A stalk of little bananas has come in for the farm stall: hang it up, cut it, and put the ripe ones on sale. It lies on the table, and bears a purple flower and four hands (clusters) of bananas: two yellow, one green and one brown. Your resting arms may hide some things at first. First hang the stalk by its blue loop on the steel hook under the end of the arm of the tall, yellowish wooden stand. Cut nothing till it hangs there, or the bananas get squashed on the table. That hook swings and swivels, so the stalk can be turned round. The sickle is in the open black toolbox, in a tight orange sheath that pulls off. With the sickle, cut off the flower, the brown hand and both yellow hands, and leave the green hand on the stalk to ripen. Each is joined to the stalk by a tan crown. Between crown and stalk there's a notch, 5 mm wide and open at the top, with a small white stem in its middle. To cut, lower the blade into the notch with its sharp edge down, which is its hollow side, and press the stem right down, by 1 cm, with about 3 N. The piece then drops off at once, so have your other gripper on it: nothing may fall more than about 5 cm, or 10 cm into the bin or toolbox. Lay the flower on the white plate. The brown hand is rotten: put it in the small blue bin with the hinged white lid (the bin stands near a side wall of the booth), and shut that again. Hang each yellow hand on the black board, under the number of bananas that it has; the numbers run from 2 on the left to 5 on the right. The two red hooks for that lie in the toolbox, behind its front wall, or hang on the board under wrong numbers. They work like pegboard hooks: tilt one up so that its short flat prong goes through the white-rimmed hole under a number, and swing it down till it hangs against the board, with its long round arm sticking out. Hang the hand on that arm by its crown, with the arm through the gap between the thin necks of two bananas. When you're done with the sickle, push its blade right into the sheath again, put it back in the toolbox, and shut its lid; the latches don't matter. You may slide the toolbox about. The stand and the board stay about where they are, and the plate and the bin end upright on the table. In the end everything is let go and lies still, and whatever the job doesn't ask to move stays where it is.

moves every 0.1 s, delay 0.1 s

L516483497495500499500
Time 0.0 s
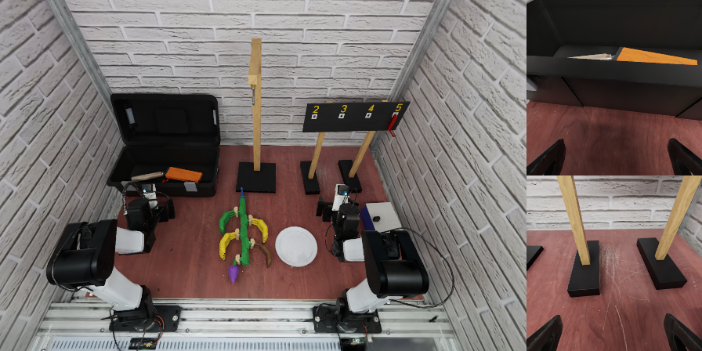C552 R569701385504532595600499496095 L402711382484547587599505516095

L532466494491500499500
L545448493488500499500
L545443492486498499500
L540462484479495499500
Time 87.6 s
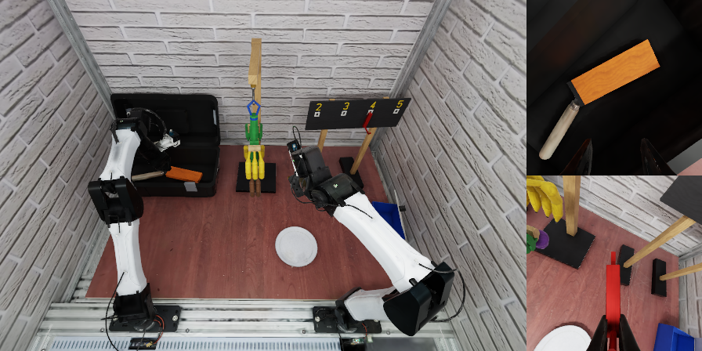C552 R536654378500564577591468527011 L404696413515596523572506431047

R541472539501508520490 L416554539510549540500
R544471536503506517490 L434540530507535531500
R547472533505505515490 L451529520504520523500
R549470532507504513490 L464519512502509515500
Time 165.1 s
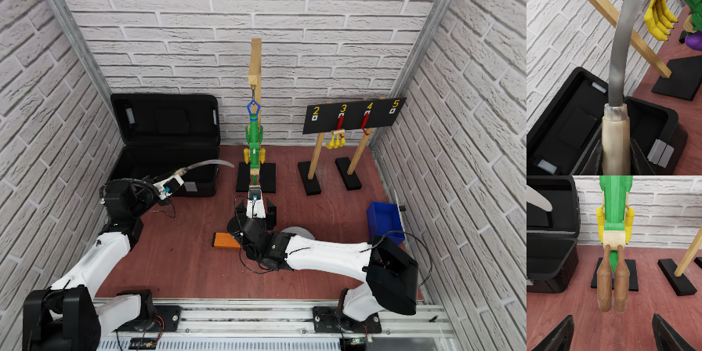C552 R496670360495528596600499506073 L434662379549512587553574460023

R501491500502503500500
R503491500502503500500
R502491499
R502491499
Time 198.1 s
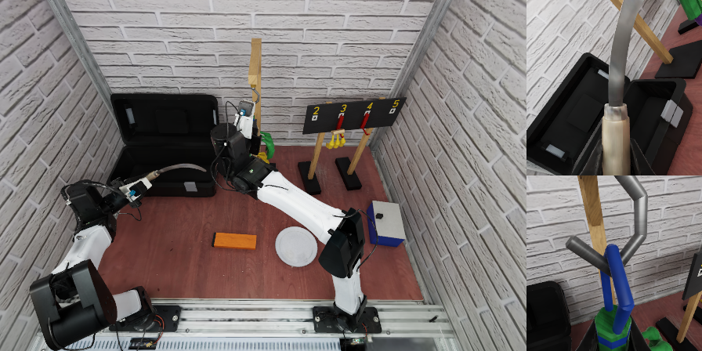C552 R493621397524506597596511476023 L413664377553512584552574457022

R498502500
R498502500
R498502500
R498502500
R498502500
R499502500
R499502500500499499537
R499502500500499499537
R500502501500499499521
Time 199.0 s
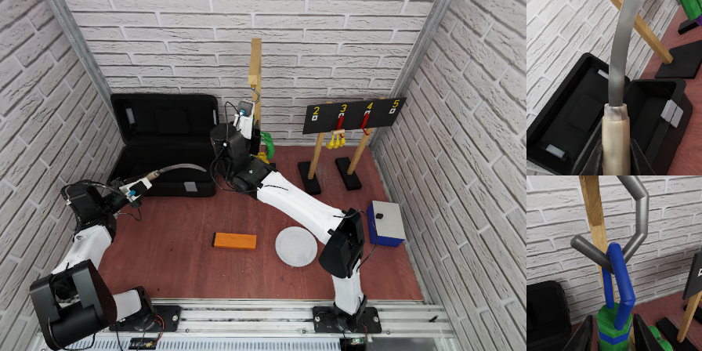C552 R492621397523506597596511476049 L413664377553512584552574457022

R502500502
R503498502
R503497502
R503496501
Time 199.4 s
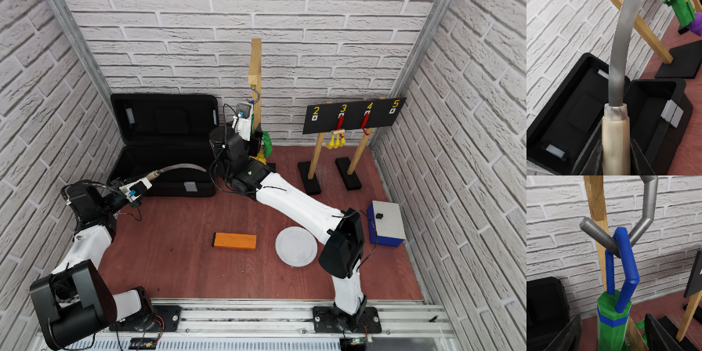C552 R491622397523506597597510477059 L413664377553512584552574457022

R503496501
R501496500502487500516
R500497500503472499516
R501492498505461499509
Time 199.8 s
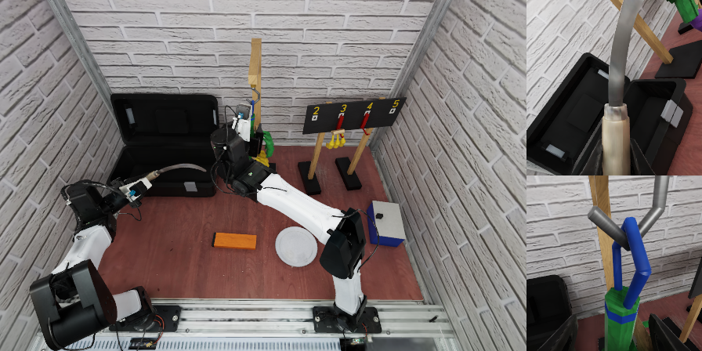C552 R491624397517506598598508483071 L413664377553512584552574457022

R498484498506455502500
R489477496508451504500
R482475492509447505500
R479478488509445505500
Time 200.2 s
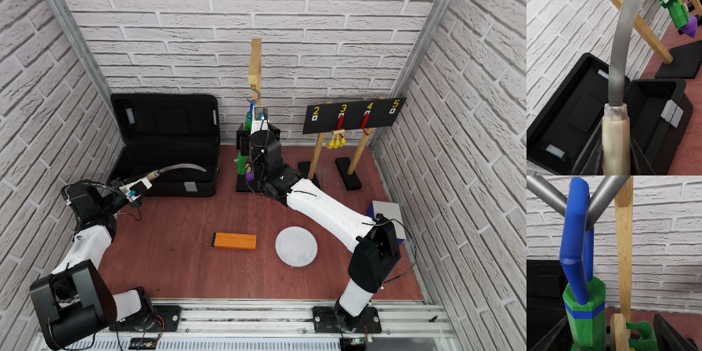C552 R495626399479506598598507521075 L413664377553512584552574457022

R478480485509444505500
R477481480509444505500
R478481477509443506500
R478484476508443506500
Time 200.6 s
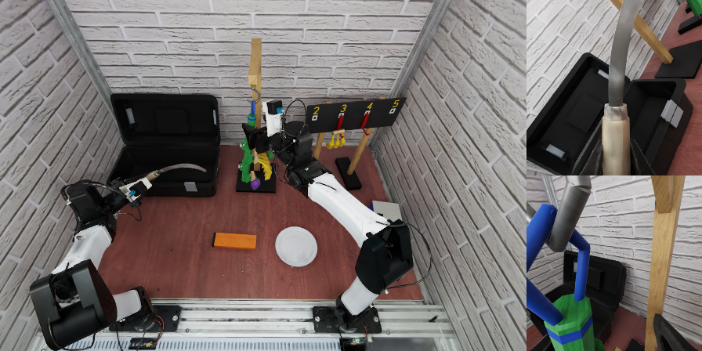C552 R494624400436500577577509564075 L413664377553512584552574457022

R478490477507443506500
R482489478505458505500
R487486476504472504500
R492481478503484503495
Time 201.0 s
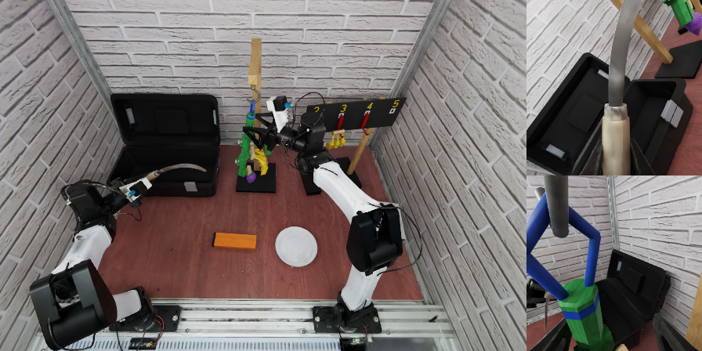C552 R491626399410494542541510590075 L413664377553512584552574457022

R494480484503491503495
R497483491502495502492
R498485494501497502492
R498488496501499502492
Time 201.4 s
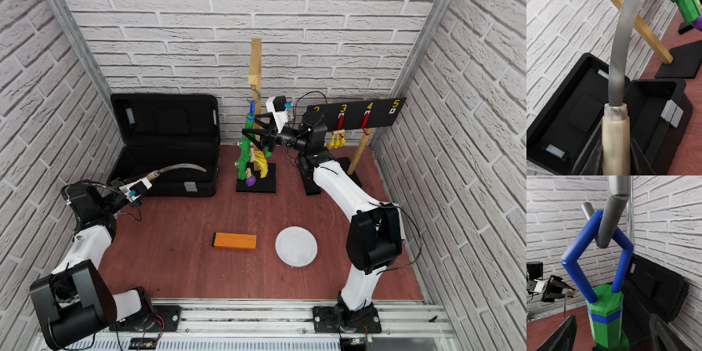C552 R489623395406492533532509594067 L413664377553512584552574457022

R499494498500500501492
R499498499500500500492
R500499500500500500492
R500499500500501500492
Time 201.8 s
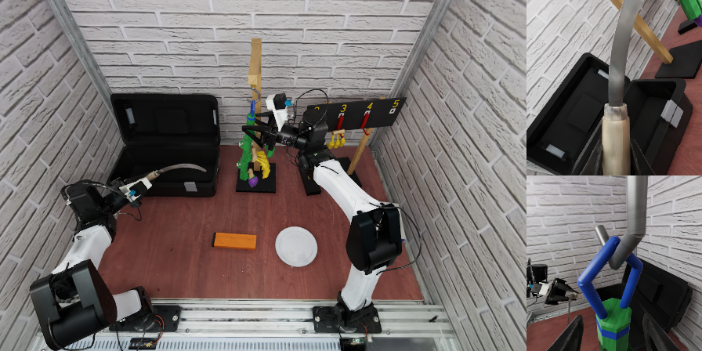C552 R489621394405490531530508595055 L413664377553512584552574457022

R500500500500501500492
R500500501500501500492
R501500501500501500492
R501500501500501500492
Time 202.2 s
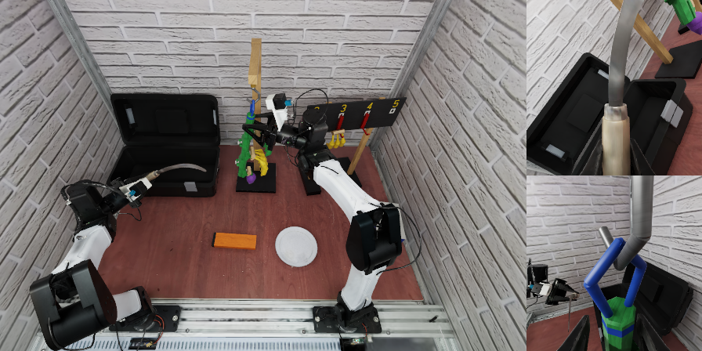C552 R489621394405490531530508595043 L413664377553512584552574457022

R501500501500501500492
R501500501500501500492
R501500501500501500492
R501500501500500500492
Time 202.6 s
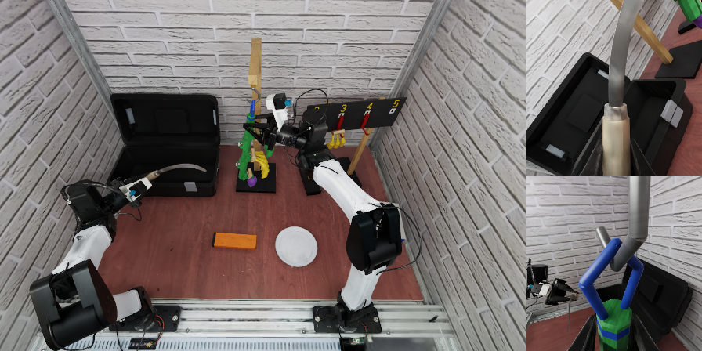C552 R489621394405490531530508595031 L413664377553512584552574457022

R501500500500500500492
R501500500500500500492
R500500500500500500492
R500500500500500500495
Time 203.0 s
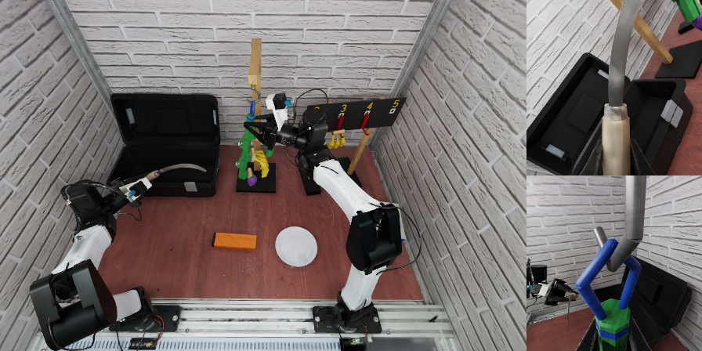C552 R489621394406490531531508595023 L413664377553512584552574457022

R500500500500500500495
R501502502500512500506
R502502504500524500500
R503503505500535499500
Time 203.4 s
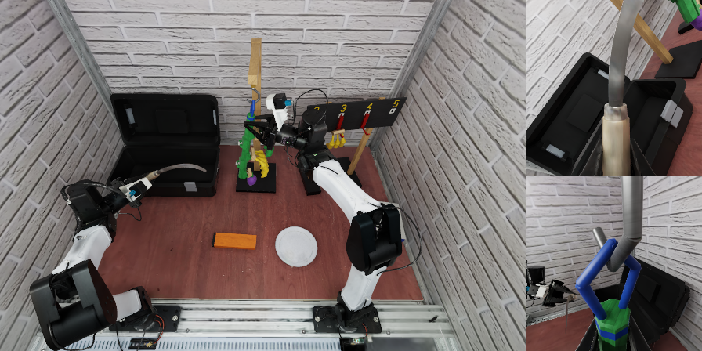C552 R489621395407490536535509593023 L413664377553512584552574457022

R504503507500540499500
R507503511500543498500
R510504513500544498500
R514505513500545497500
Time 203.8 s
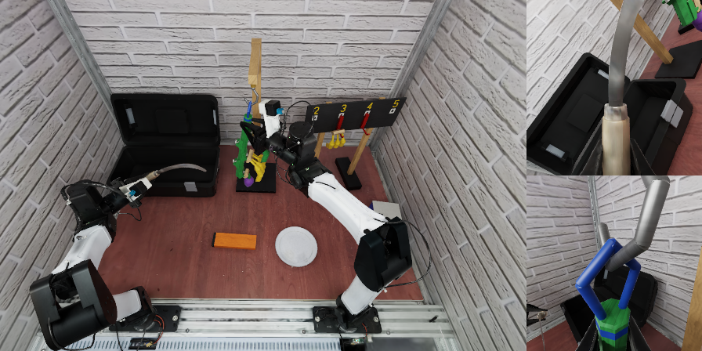C552 R487620395426490566565510575023 L413664377553512584552574457022

R516506512500546497500
R518506510500546497500
R518506509500546497500
R517506510500546496500
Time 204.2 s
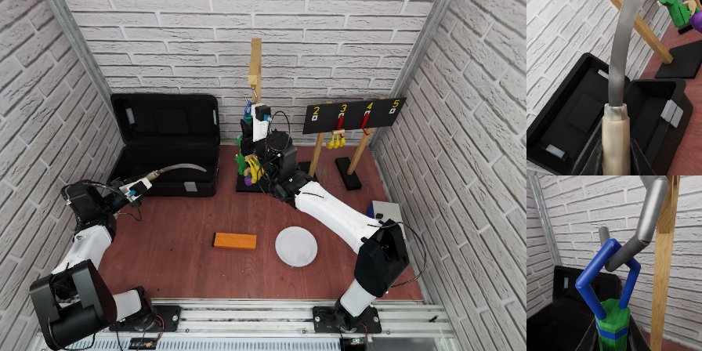C552 R488620396459491591590509542023 L413664377553512584552574457022

R516506511500546497500
R516505508500546497500
R516505505499546498500
R514504502499534498500
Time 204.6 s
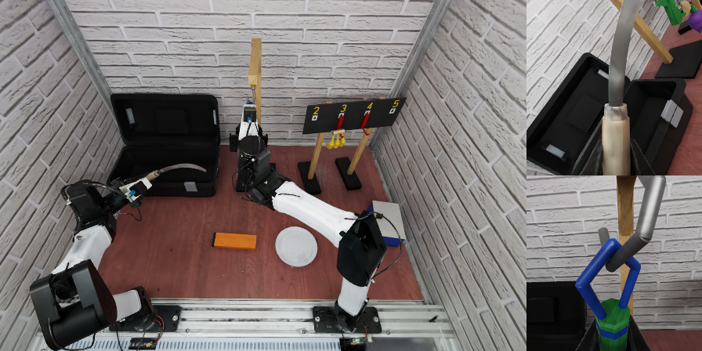C552 R490620399501490600600506500023 L413664377553512584552574457022

R512504499499521498500
R510504498499511498500
R504503499500505498500
R499503500
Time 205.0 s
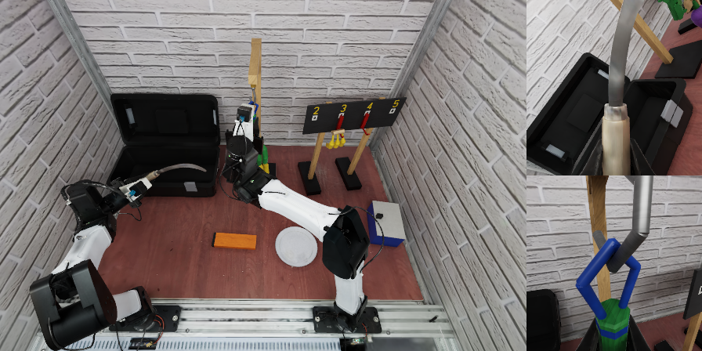C552 R494620399523491597597504478023 L413664377553512584552574457022

R497502501
R496502501
R495502501
R496503501
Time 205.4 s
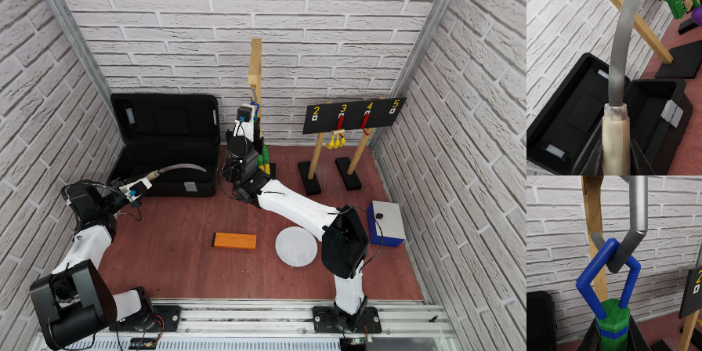C552 R495620399525490596597504476023 L413664377553512584552574457022

R496502501
R497503501
R497503501
R498502501
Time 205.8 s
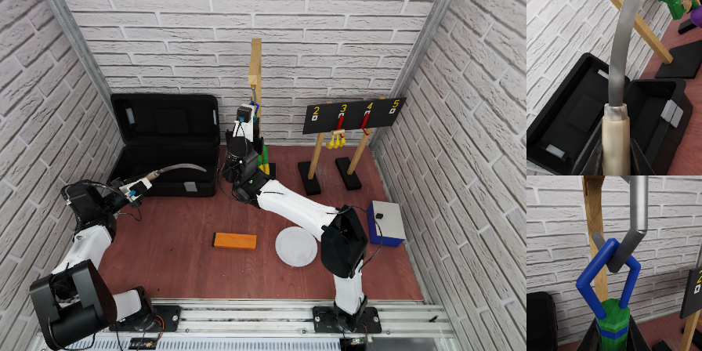C552 R494620399525490596597505476023 L413664377553512584552574457022

R497503501
R498502500
R498502500
R499502500
R499502500
R499502501
R500502500
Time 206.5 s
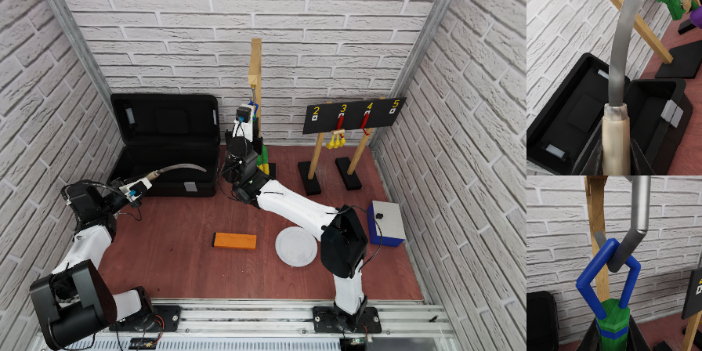C552 R494620399524489597597505477023 L413664377553512584552574457022

R500502500
R500502500499500500533 L497494482504495502490
R500502500499500500533 L494488463508490505490
R501502500499501500519 L509485472511486507490
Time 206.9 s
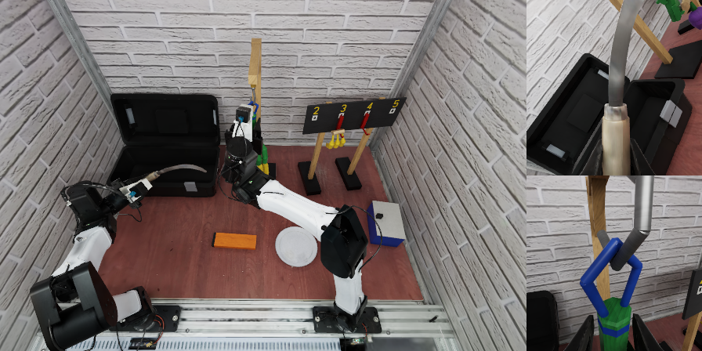C552 R493621399523490597597504477046 L413664374552511585552575458022

L522483494512483508490
R498502485 L535489518509484503490
R494504470 L534493528506483499490
R491503452 L530488528507480496490
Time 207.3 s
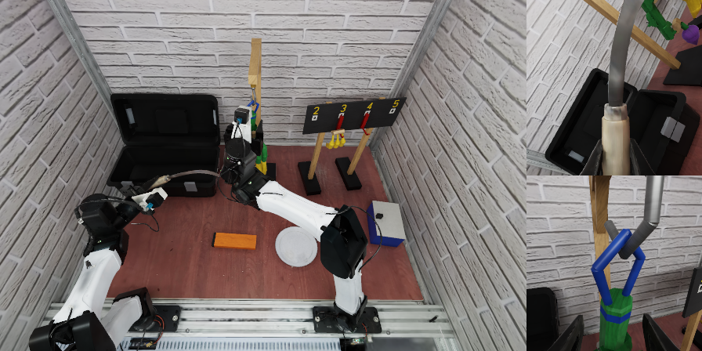C552 R492623398522491597598502478055 L426658370547504588547583471022

R495493440502502503500 L529482526508479494490
R501487433503504505500 L512483519507481494490
R505483430504505507500 L493484514506483495490
R518500453507501506509 L480483510506486496490
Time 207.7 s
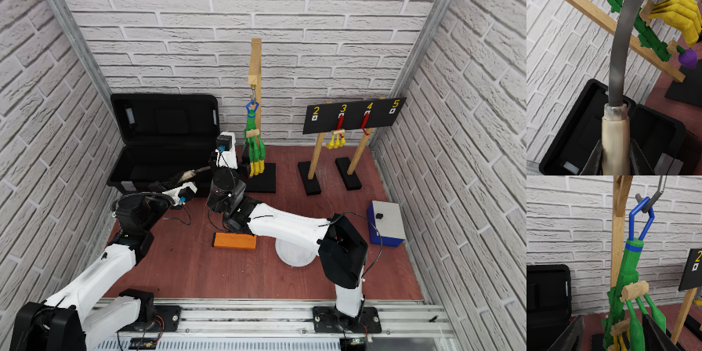C552 R483629379517491598598497482055 L441658375540501592550583477022

R529520478509496504509 L484484507506491497490
R540537499509490503515 L489486505505494497490
R538538507511484504511 L491488504504495498490
R531535506509478507516 L494490503503497498490
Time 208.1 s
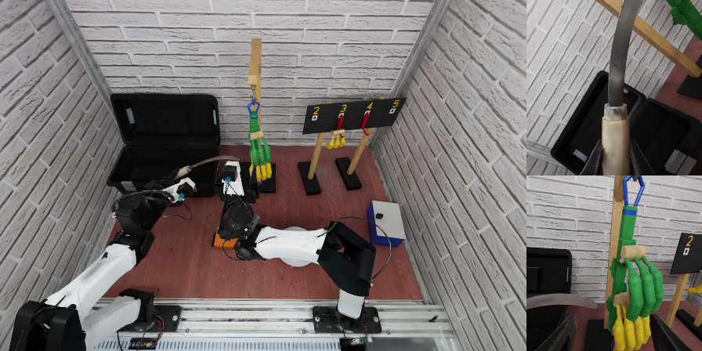C552 R489644371510488599599490489071 L438656376533498595553583483022

R523533504507474510510 L496493503502498499490
R517534504501471512515 L498495502
R514537504497471513510 L500496501
R506517502498478513506 L501496500
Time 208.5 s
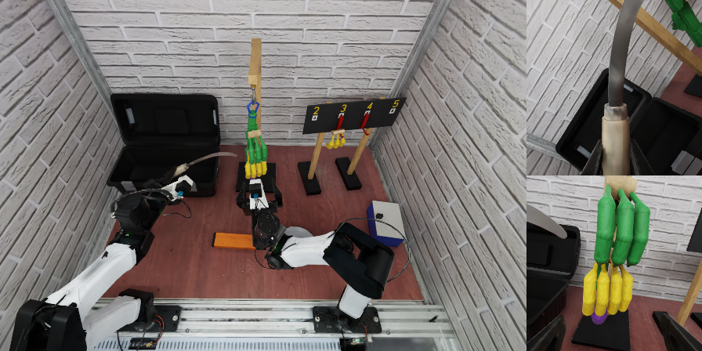C552 R499665373489490599599488510091 L436655377530496595555583486022

R497499499500485512500 L501498500
R493483498503491511500
R496481498504495508500
R500481499504498507500
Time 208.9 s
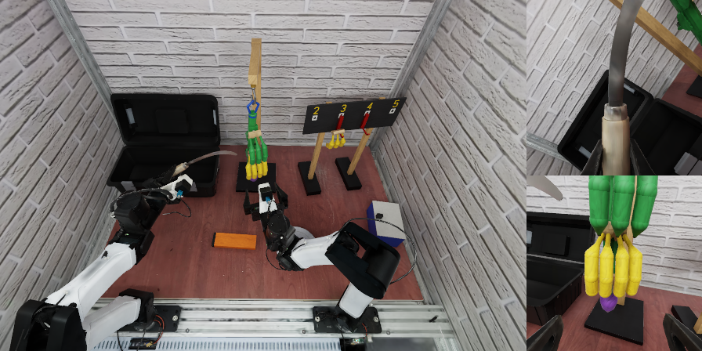C552 R500671374475494597597494525094 L436654377530495595555583487022

R503481499504500507500
R504483500503501506500
R503487500503501504500
R502493501
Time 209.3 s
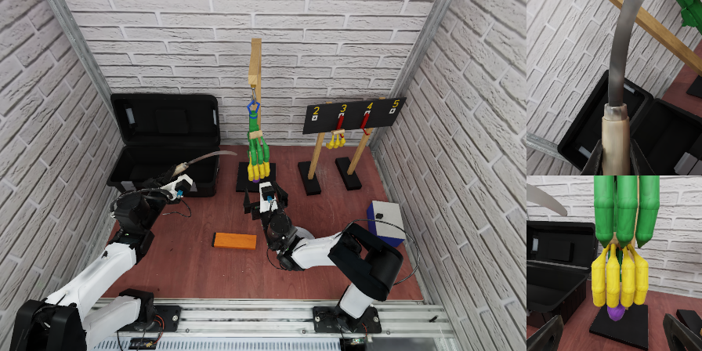C552 R500668373474491596596498526094 L436654377530495595555583487022

R501497501
hold
hold
hold
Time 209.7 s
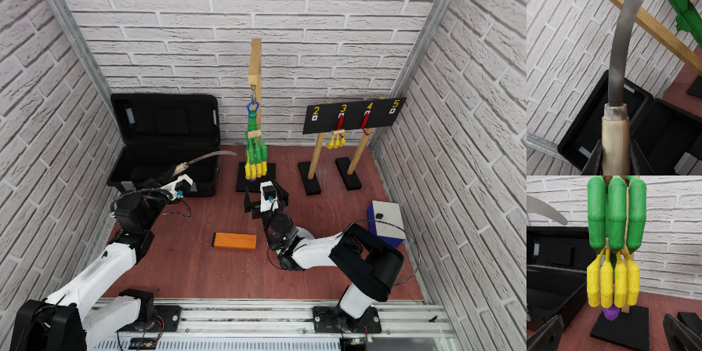C552 R500667373474489596597499526094 L436654377530495595555583487022

hold
hold
hold
hold
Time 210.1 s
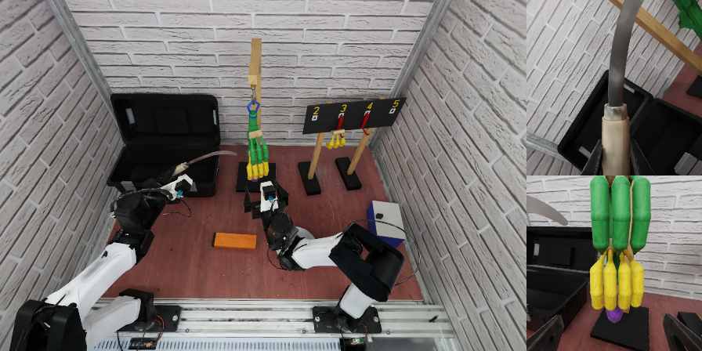C552 R500666373474489596597500526094 L436654377530495595555583487022

hold
hold
hold
hold
hold
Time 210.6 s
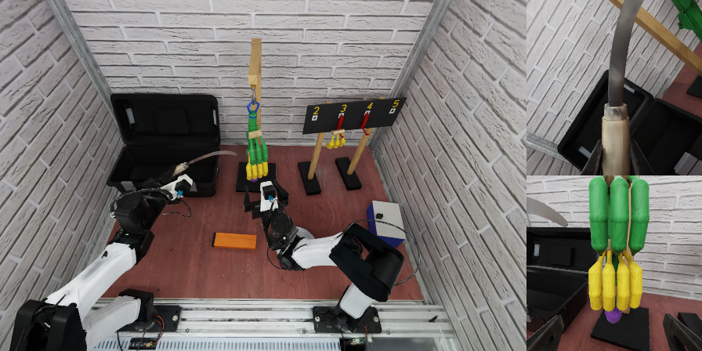C552 R500666373474489596597500526094 L436654377530495595555583487022

hold
hold
hold
hold
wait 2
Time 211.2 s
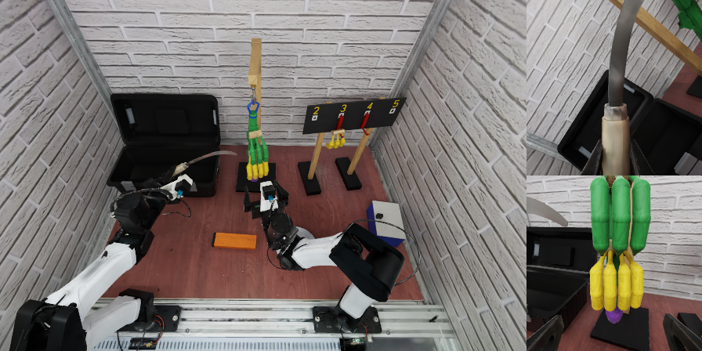C552 R500666373474489596597499526094 L436654377530496595555583487022

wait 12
R500501506501499501500 L505500501
R499501512502498502500 L510501503501499500490
R499501516503496503500 L513501504
R498497516505495504500 L515499505503498501490
R494491517505494505500 L521493507504497500490
